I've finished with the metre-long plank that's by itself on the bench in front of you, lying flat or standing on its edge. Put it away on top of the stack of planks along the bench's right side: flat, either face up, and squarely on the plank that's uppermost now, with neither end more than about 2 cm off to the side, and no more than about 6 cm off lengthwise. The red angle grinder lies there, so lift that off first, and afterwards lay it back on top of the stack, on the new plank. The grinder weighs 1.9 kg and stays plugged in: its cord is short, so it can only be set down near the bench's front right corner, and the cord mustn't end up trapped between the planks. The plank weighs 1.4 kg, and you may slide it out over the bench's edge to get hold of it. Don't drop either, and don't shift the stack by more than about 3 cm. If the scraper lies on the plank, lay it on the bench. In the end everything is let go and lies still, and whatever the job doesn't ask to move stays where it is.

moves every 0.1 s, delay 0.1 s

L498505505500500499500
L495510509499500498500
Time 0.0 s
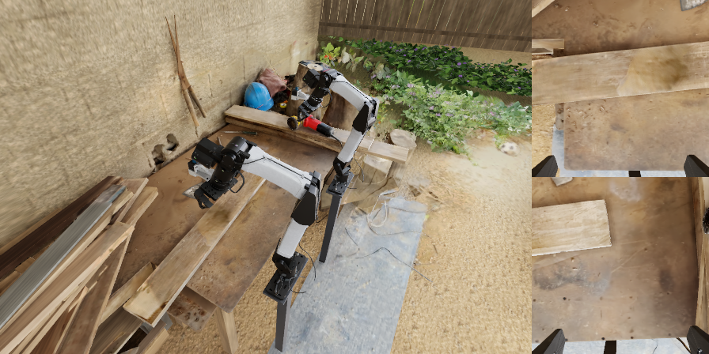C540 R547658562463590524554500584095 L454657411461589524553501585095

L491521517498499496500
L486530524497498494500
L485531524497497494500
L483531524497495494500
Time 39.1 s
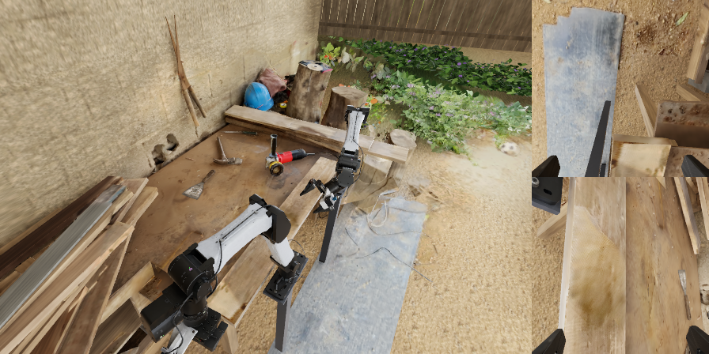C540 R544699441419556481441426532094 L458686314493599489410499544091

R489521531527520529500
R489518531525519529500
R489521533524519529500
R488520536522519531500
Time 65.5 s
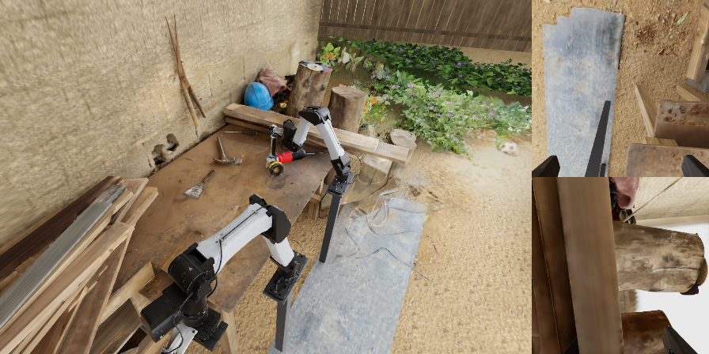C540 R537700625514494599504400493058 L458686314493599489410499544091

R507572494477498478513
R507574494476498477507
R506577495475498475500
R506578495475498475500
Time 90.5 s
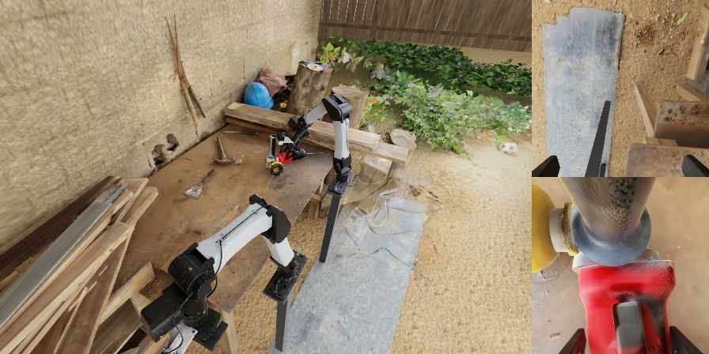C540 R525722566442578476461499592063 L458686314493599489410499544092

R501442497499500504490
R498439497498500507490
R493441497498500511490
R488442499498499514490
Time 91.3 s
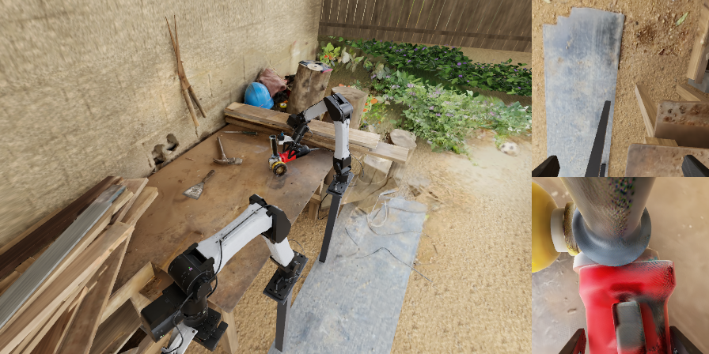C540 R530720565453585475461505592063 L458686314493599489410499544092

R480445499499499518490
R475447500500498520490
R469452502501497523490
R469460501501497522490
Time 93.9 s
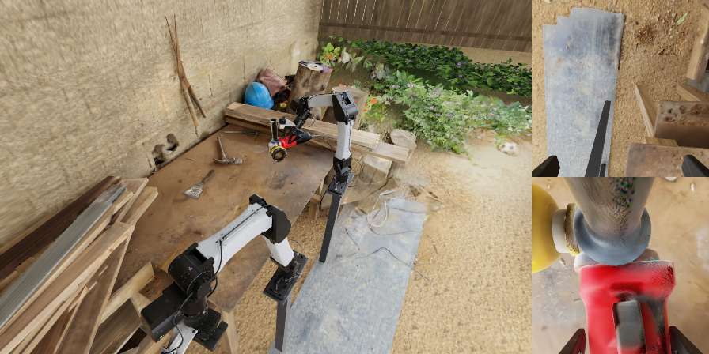C540 R530696571447583480465500594063 L458686314493599489410499544092

R515444503495504503490
R516454505495505504490
R519469511496509504490
R519476520499511504490
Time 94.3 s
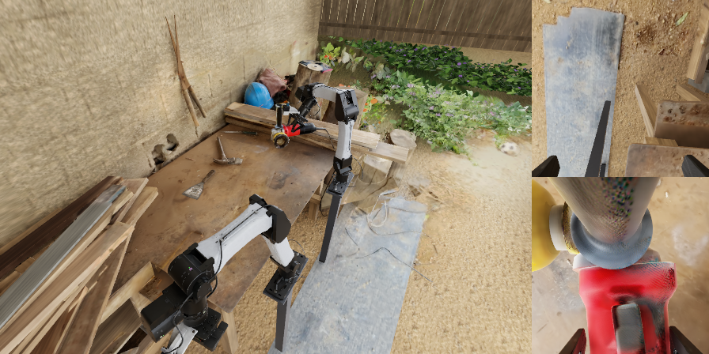C540 R535682575445582482473503596063 L458686314493599489410499544092

R518479528502514506490
R519480530502517506490
R519481531501519506490
R520481531501520506490
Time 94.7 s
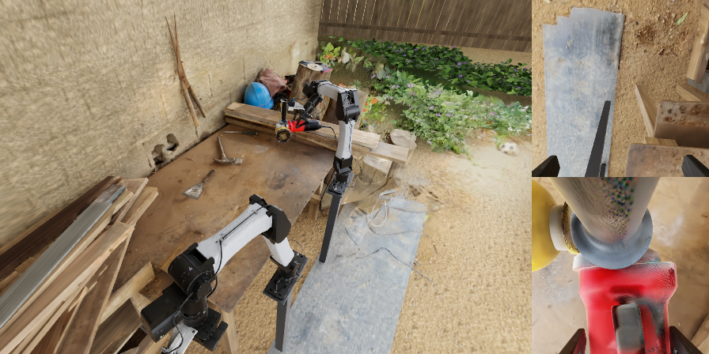C540 R542680584442581492487501599063 L458686314493599489410499544092

R522480531501521506490
R522480531501522506490
R524480532501523506490
R524479534502523506490
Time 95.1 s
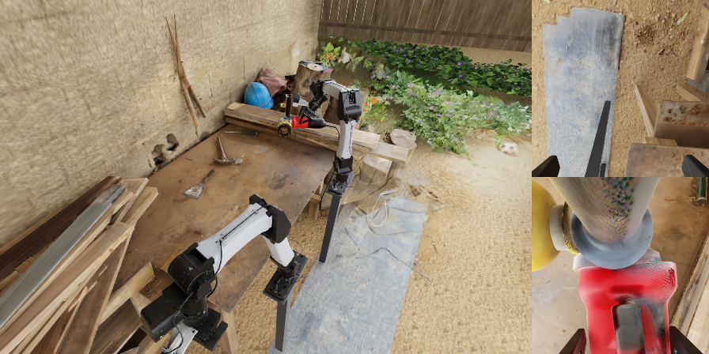C540 R549679594440580504505499600063 L458686314493599489410499544092

R525478536503523506490
R525477538503524506490
R526477541504524505490
R527478543505525505490
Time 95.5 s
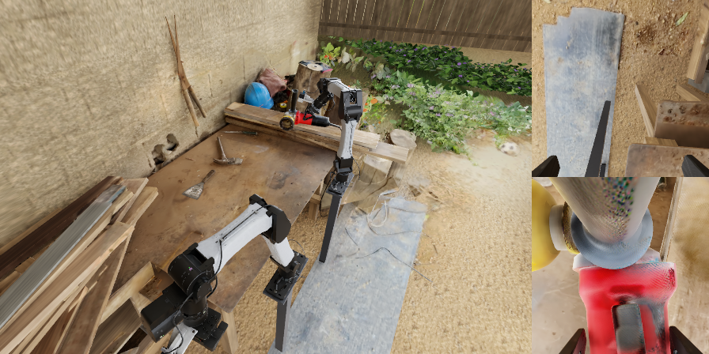C540 R557677603440578515525500597063 L458686314493599489410499544092

R528479546506525504490
R529481550507525503490
R531480554508526502490
R533481558509526502490
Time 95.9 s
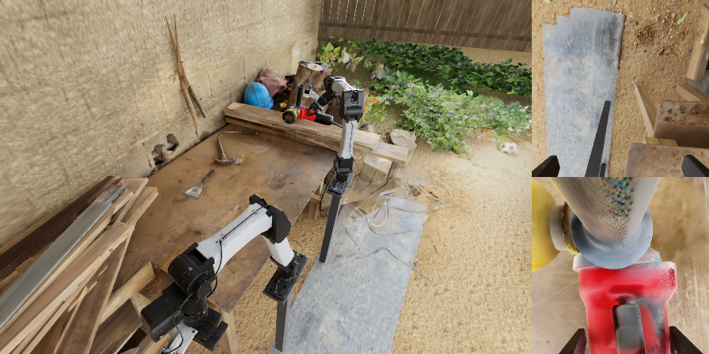C540 R564674610442577526543502590063 L458686314493599489410499544092

R533483560511526501490
R533483559511525500490
R527483551512521500490
R523486547512518500490
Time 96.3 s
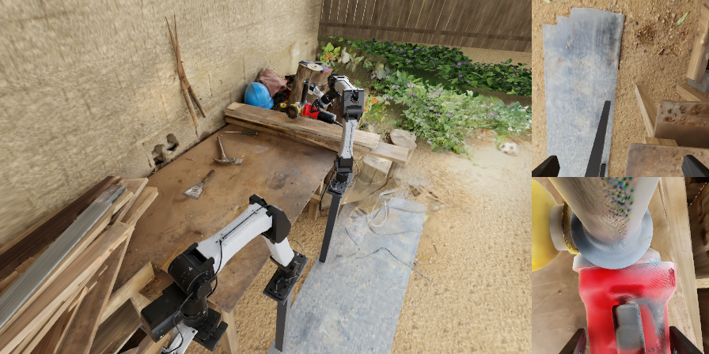C540 R571674619447577536559503581063 L458686314493599489410499544092

R521487544513516500490
R519489543513515500490
R517493541513513499490
R517496539513512499490
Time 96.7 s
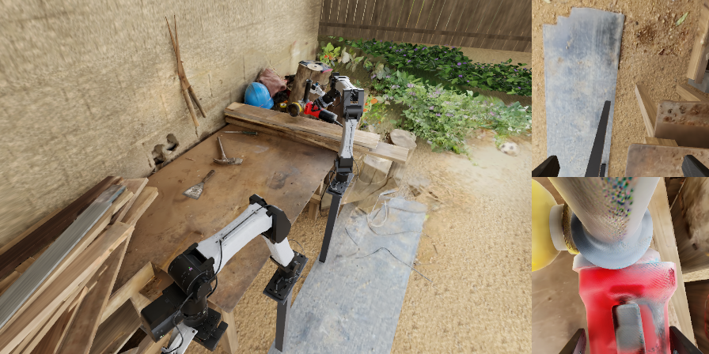C540 R574674622450576541566503575063 L458686314493599489410499544092

R516499536512511499490
R516502534512510499490
R515504533511509499490
R514503532512509498490
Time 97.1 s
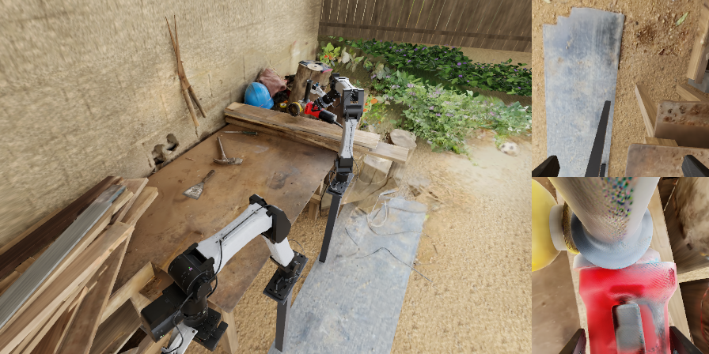C540 R575676624451576542568503574063 L458686314493599489410499544092

R514499532512509498490
R513495532513508499490
R513492532513508499490
R512491532513508499490
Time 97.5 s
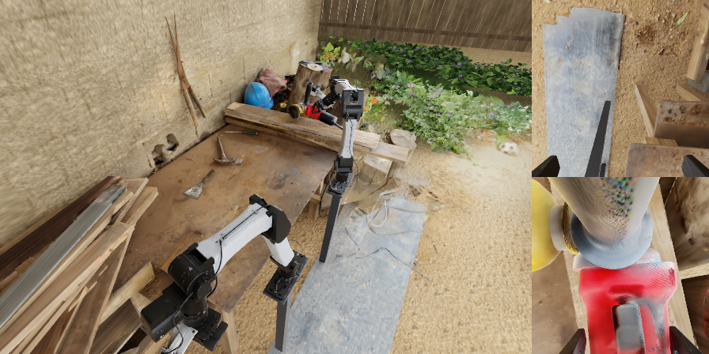C540 R575679624452577542568503573063 L458686314493599489410499544092

R512491532513508499490
R512491531513508499490
R512491530513507499490
R510490528512506499490
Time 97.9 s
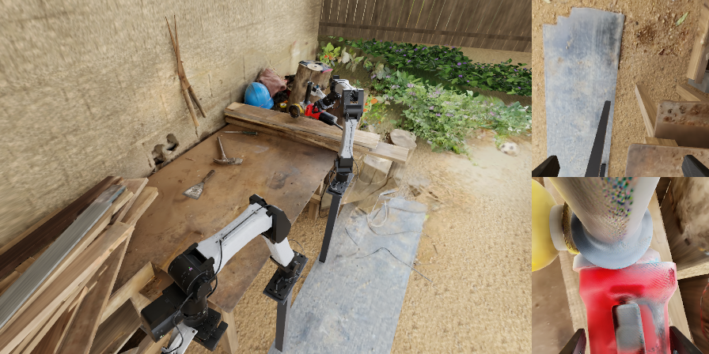C540 R576679626453576544570502571063 L458686314493599489410499544092

R506489525512503499490
R501487521511501500490
R497487518510499500490
R497487515510499500490
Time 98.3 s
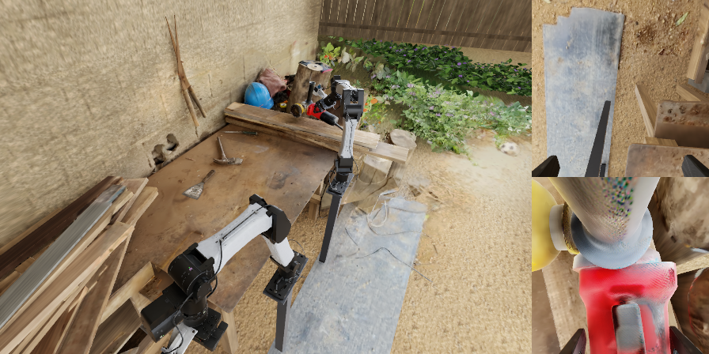C540 R579680629456576548574500567063 L458686314493599489410499544092

R498487514509499500490
R498486514509499500490
R498487514509499500490
R498496514509499500490
R498505514509500500490
R497517513508499500490
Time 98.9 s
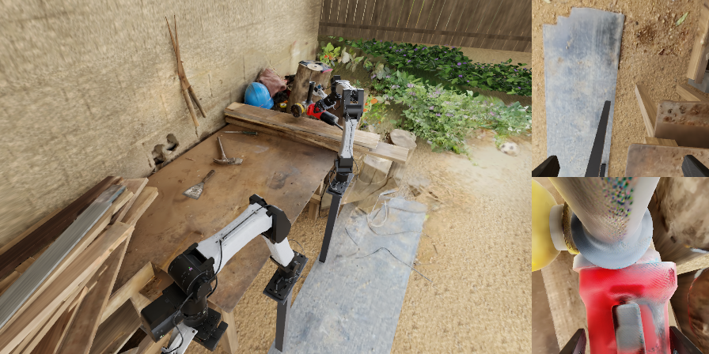C540 R579680629456576548574499567063 L458686314493599489410499544092

R496528510506498500490
R497529505503499499490
R499524506503499498490
R500518508504499498490
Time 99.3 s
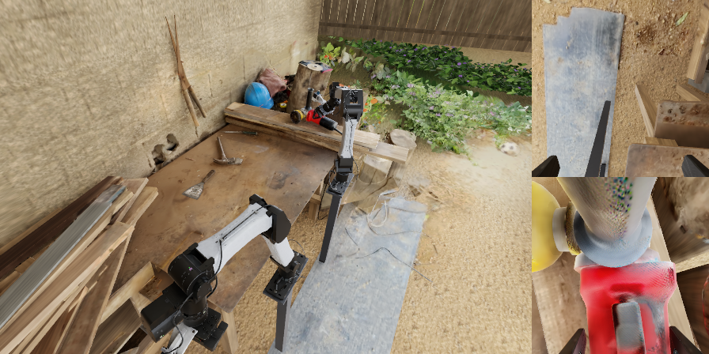C540 R579689628456577546574502568063 L458686314493599489410499544092

R501520507503500497490
R501521507502500497490
R503524504500500496490
R503527502499500496490
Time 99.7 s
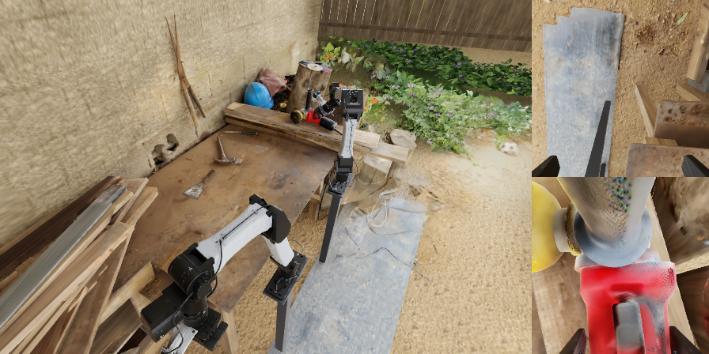C540 R579690628456577547573501568063 L458686314493599489410499544092

R504529501497501496490
R505532500496501495490
R505535498495501495490
R506537497494501494490
R506538496494501494490
R506538496494501494490
R506538496494501494490
R506538496494501494490
R506538496494501494490
R506538496494501494490
R506538496494501494490
R506538496494501494490
R506538496493501494490
R509535486489501494533
R512531476484501493533
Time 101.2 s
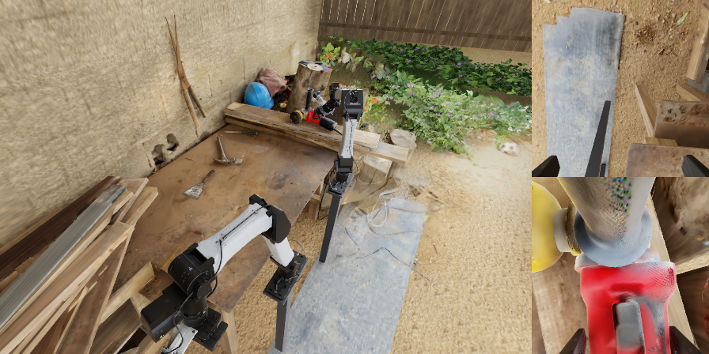C540 R579689628456576547573501568065 L458686314493599489410499544092

R512531476484501493527
R513546469478502491500
R514566464472503489500
R517581461467505488500
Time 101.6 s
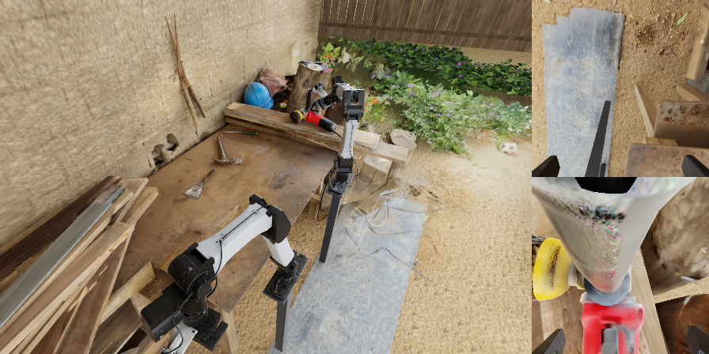C540 R577675633450564558571492570094 L458686314493599489410499544092

R518586460465505487500
R519586460465506486500
R519586460465506486500
R520586460465506486500
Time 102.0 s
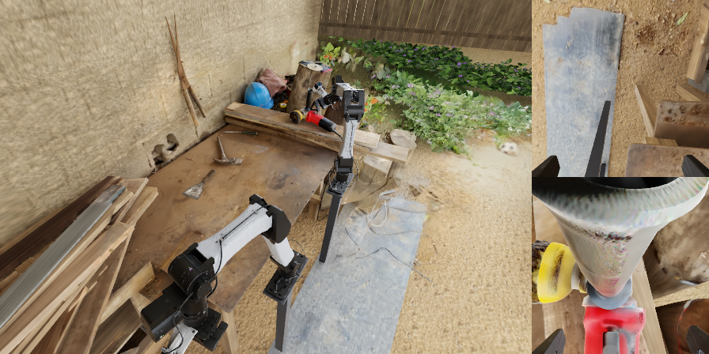C540 R577675633449563558570492571094 L458686314493599489410499544092

R520586460466506486500
R519581461467506487500
R518573461468506488500
R518571460468506488500
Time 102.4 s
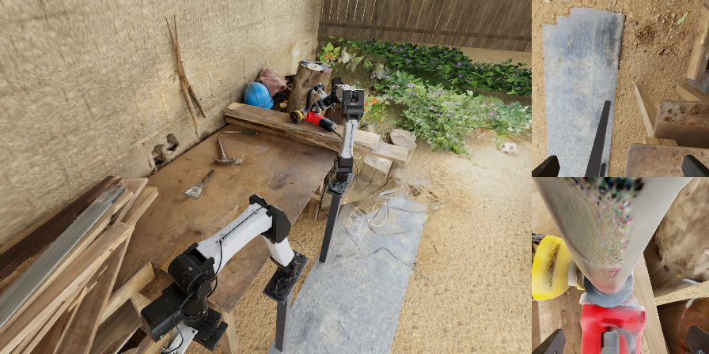C540 R577678633449564557570492571094 L458686314493599489410499544092

R518571460467506488500
R518571460467507488500
R518571460467507488500
R500500500500500500500
hold
R501504498
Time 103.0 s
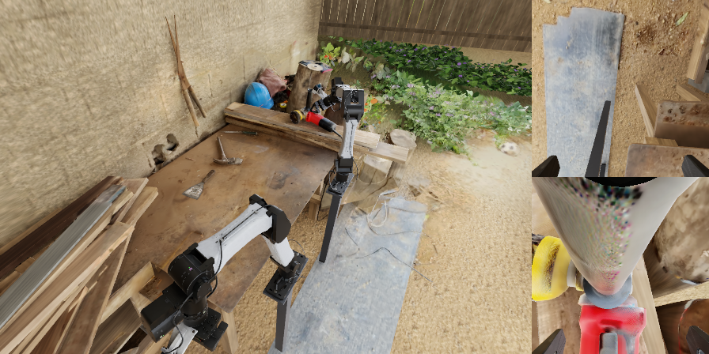C540 R576676634448562559569490572094 L458686314493599489410499544092

R504512492493502498500
R506517489490503497500
R507519488489504496500
R507520488488504496500
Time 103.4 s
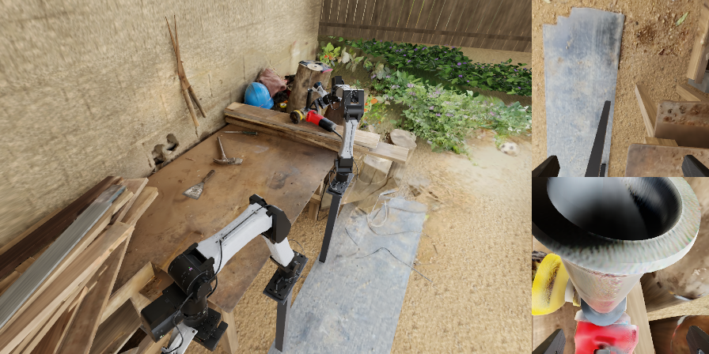C540 R575673636445557561568487572094 L458686314493599489410499544092

R508520488488504496500
R507519488489503497500
R505516489490503498500
R504513491492502498500
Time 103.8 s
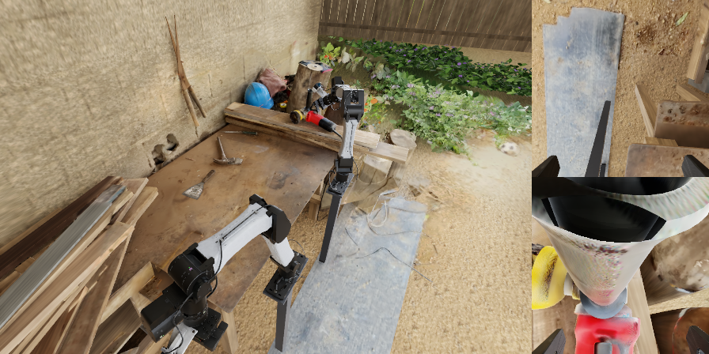C540 R576676635448561560569489571094 L458686314493599489410499544092

R502510493494501499500
R501506495496500500500
R500505496
R500505497
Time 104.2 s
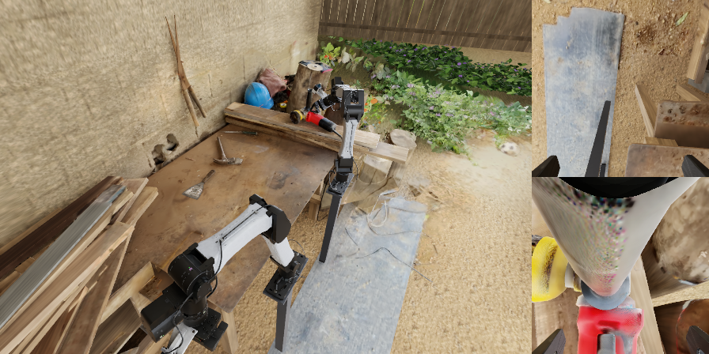C540 R577677634449564558570491571094 L458686314493599489410499544092

R500504497
R500504498
R500504498
R500504499
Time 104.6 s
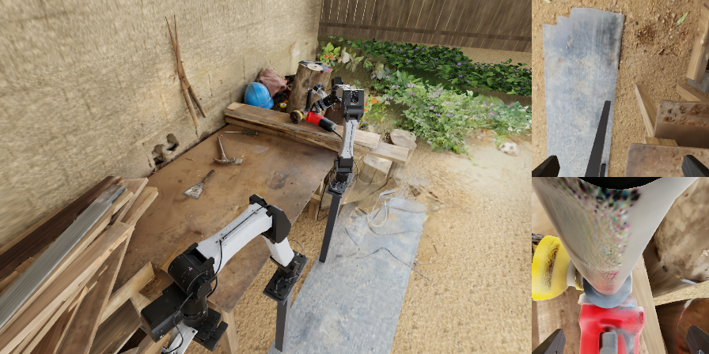C540 R577677633449564557570492571094 L458686314493599489410499544092

R501504499
R501503499
R503501496
R506498493
R513490485
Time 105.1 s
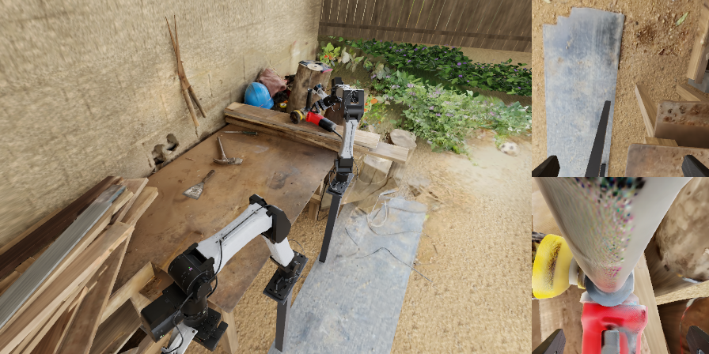C540 R577678632449565556569493572094 L458686314493599489410499544092

R517480479
R518464471505500500500
R513449463507499501500
R505437458509497501500
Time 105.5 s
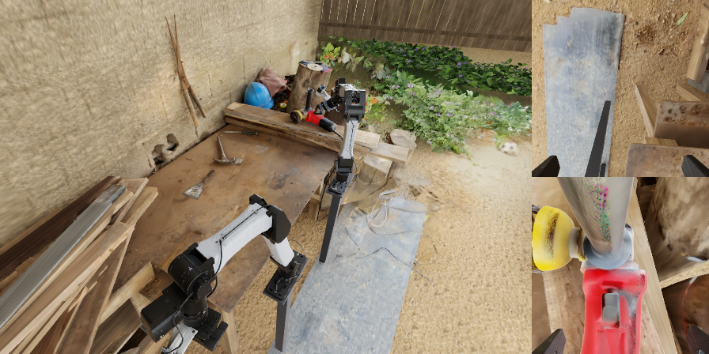C540 R583678626451570553571497570094 L458686314493599489410499544092

R500434456508497502500
R498443466507497502500
R497451474508497502500
R497466484507497502500
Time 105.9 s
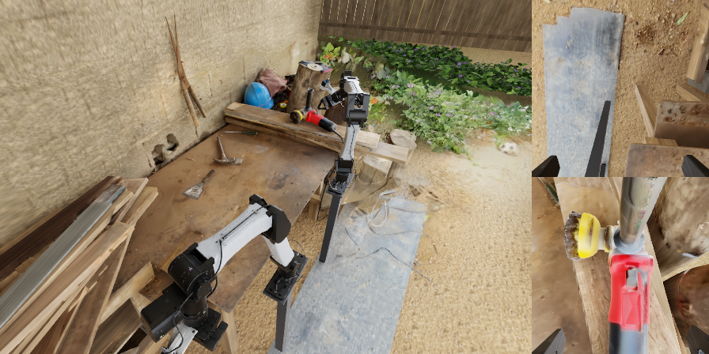C540 R584664614451569554571495570094 L458686314493599489410499544092

R497475490506498502500
R497477496508498502500
R497475499509498502500
R497474501510498502500
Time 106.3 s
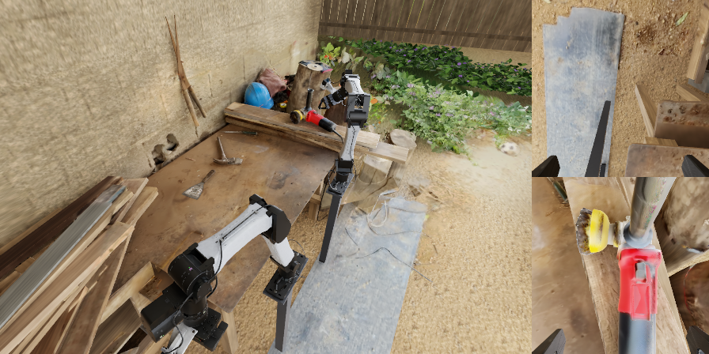C540 R584663611451570551571498571094 L458686314493599489410499544092

R497474501510498502500
R497476501510498501500
R498481501508499501500
R499489503506499500500
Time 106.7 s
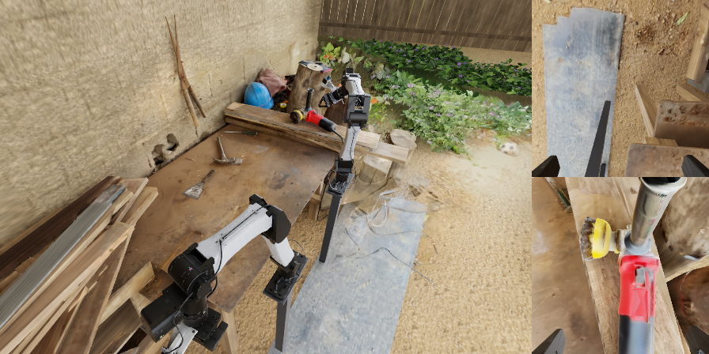C540 R584659610449567554570495571094 L458686314493599489410499544092

R500496504
R501501504
R501503502
R501503502
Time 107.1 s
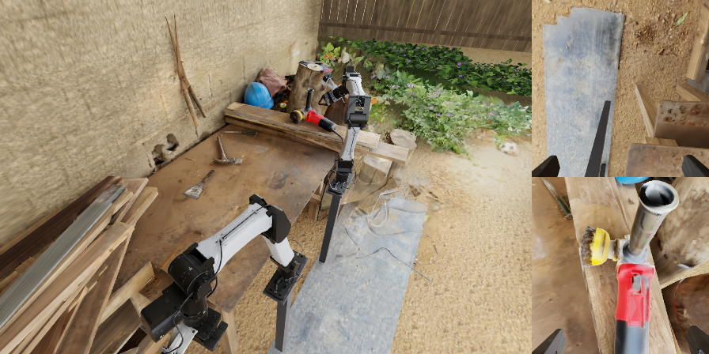C540 R583656611449564557569492572094 L458686314493599489410499544092

R500503501
R500504501
R500504501
R500504500
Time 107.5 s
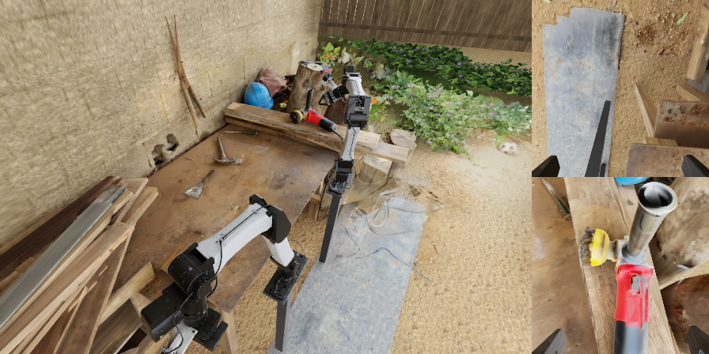C540 R583656611449564557569491572094 L458686314493599489410499544092

R500504501
R500504500
R501504500
R501503500
